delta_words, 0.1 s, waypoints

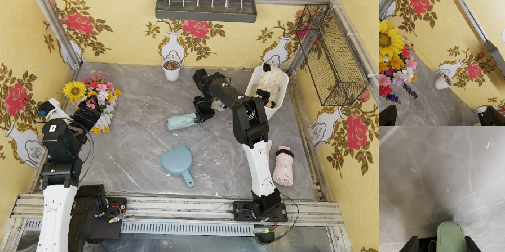R 74 888 598, -15 99 0, 28 4 -96, 46. L -317 623 451, 2 14 99, 64 -76 9, 91. Camera 927, 2 85 52, 100 -3 0

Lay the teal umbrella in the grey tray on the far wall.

R right 9 up 72 away 24 tipaway 12 cw 2 tipleft 2 close 45 L down 1 tipaway 0 close 1
